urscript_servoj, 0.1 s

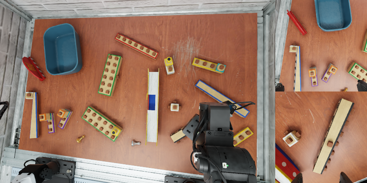R joints 3 79 66 -68 3 38, 259 -299 153, 14 -3 -99, -58 -81 -6, 50. L joints 8 73 91 -77 0 0, 282 337 310, 50 7 -86, 14 -99 0, 93. Camera 318 -181 696, 9 17 -98, 7 -98 -17
servoj([0.0504, 1.3749, 1.1474, -1.1905, 0.0462, 0.6616]) # right
rq_move(120) # right
servoj([0.1334, 1.2827, 1.5871, -1.3439, -0.0050, -0.0064]) # left
rq_move(2) # left

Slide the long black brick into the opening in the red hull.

servoj([0.0103, 1.4162, 1.0725, -1.1282, 0.0310, 0.7717]) # right
rq_move(119) # right
